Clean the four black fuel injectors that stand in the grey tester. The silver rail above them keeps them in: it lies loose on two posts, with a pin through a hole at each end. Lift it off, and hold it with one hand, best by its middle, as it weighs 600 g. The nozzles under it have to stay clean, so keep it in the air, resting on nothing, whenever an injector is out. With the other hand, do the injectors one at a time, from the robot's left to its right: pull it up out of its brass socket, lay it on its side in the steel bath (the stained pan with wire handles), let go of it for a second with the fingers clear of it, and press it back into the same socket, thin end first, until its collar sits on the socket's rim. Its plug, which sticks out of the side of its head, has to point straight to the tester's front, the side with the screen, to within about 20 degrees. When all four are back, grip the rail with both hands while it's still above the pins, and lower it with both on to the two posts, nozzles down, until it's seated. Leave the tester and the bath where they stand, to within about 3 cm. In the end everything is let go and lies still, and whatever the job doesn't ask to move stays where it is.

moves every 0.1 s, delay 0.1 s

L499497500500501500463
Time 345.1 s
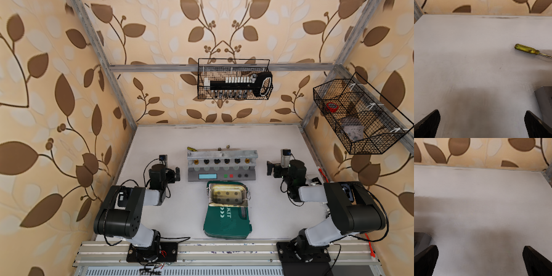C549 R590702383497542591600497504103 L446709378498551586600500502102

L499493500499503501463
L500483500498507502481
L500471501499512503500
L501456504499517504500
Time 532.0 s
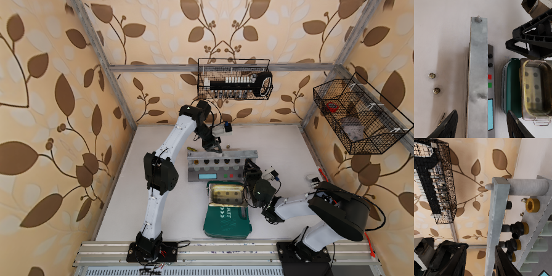C549 R545678367489503599502600497035 L515670380559581496501495400060

R500497500 L495500505504499503500
R499497500 L497499504503499501500
R499497500 L499498502
R499498500 L499497500
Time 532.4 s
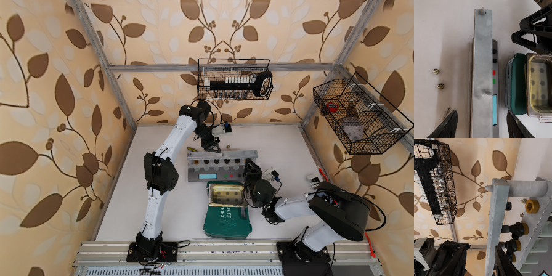C549 R545678367489503599502600498035 L513671382556583499502498400060

R500498500 L500496499
L500494498
L500494498
L500494498
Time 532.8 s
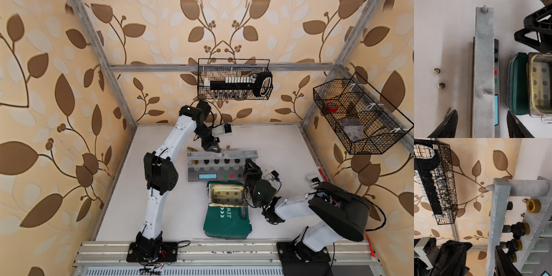C549 R545678367489502599502600498035 L513671382556583500502498400060

L500497499
hold
hold
hold
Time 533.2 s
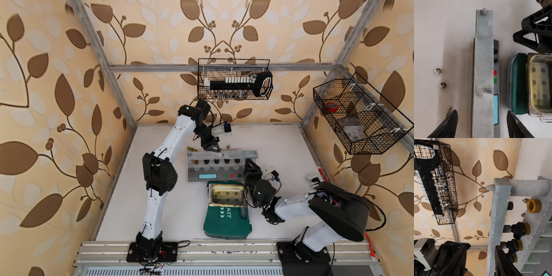C549 R545678367489502599501600498035 L513670382557582500502499400060

hold
hold
hold
hold
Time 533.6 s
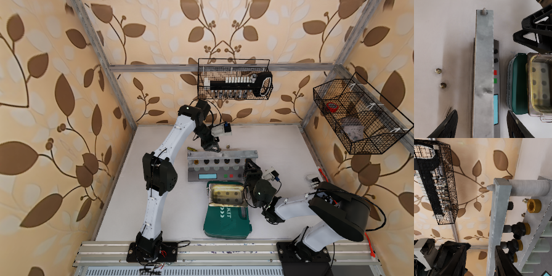C549 R545678367489502599501600498035 L513670382557582500502499400060

hold
hold
hold
hold
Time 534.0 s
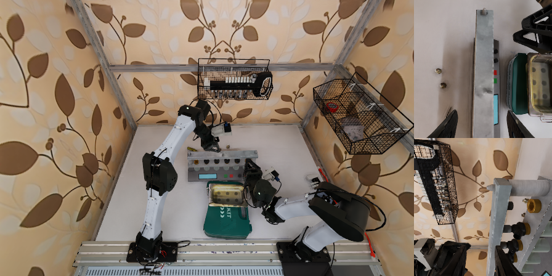C549 R545678367489502599501600498035 L513670382557582500502499400060

hold
hold
hold
hold
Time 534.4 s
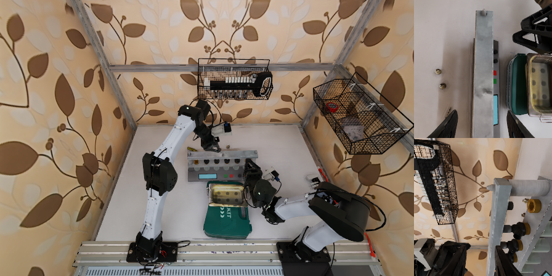C549 R545678367489502599501600498035 L513670382557582500502499400060

done
